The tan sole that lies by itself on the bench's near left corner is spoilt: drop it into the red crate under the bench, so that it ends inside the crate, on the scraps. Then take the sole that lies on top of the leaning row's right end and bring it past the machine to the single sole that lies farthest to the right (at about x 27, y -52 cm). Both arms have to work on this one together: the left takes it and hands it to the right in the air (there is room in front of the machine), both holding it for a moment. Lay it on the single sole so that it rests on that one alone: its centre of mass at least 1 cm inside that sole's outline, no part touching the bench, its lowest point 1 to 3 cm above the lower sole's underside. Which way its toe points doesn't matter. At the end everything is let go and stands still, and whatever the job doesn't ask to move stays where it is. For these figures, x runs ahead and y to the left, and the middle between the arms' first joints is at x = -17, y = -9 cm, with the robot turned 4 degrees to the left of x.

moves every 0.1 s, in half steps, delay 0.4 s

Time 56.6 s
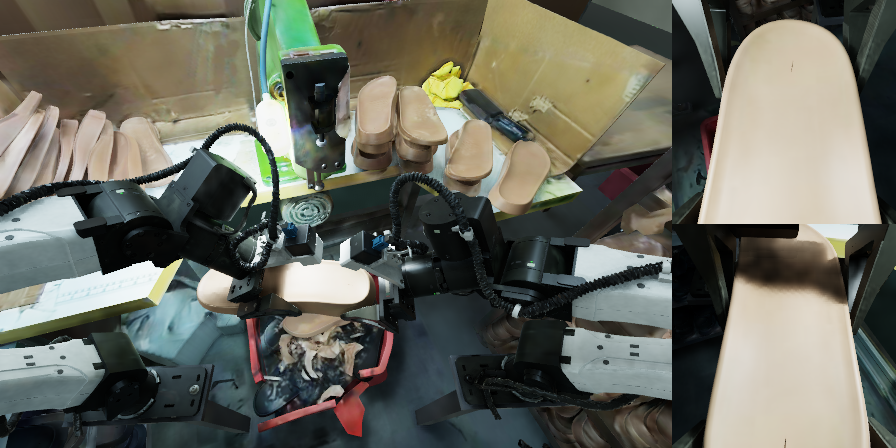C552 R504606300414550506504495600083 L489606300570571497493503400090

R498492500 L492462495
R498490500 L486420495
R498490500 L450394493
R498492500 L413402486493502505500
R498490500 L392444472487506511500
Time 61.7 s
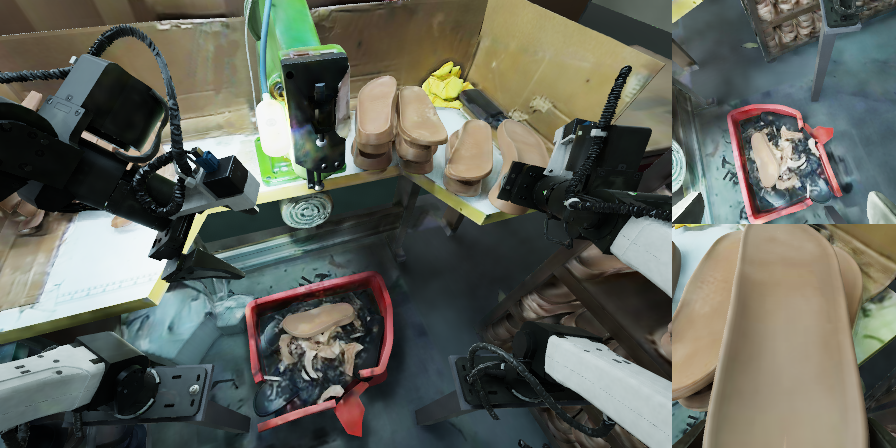C552 R593600351521556580595508470083 L473581304570571504496510401093

R506496505500510498490 L499504492
R511494509502520496490 L499504492
R519490514503528494490 L501504492
R520480518507534493490 L501504492
R528466523511538491490 L499504494
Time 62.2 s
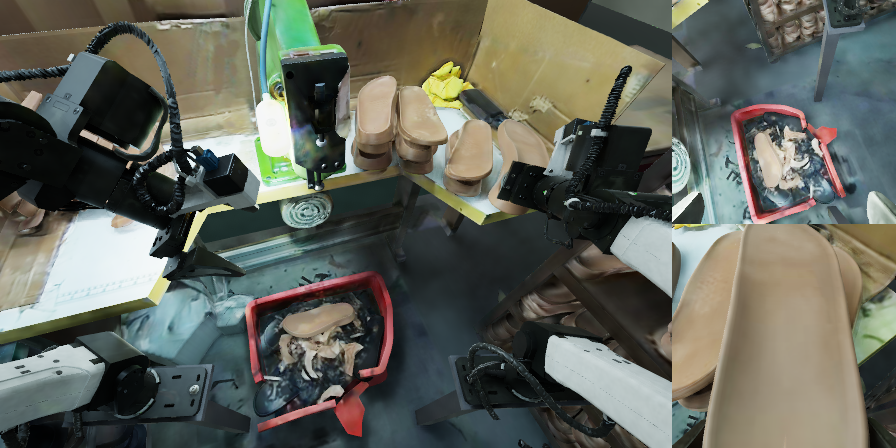C552 R593600351521556580595508470083 L473581305571571505496511401093

R530454525515540491490 L499504494
R531458529519540492490 L499504494
R530468527517536492490 L501504494
R524476520515528491490 L499504494
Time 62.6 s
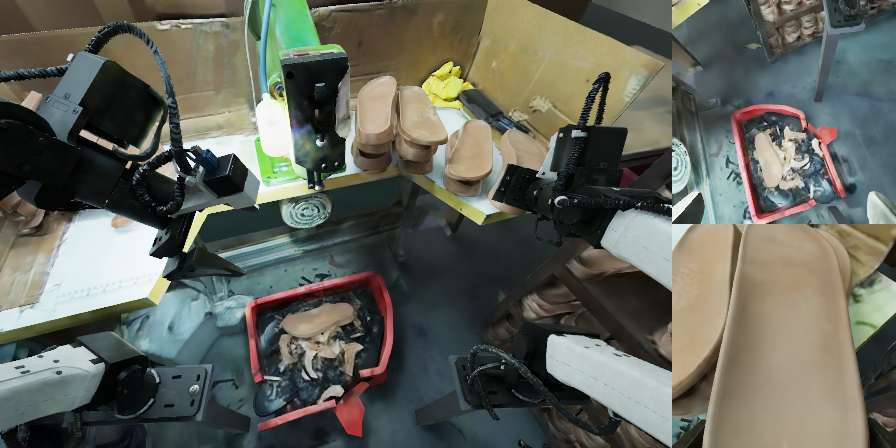C552 R594604351529560575592505460083 L473581305571571505496511401093

R519478516513520493490 L499504494
R513476515515512493490 L499504494
R510482517513508493490 L501504492
R507490515511506493490 L501504492
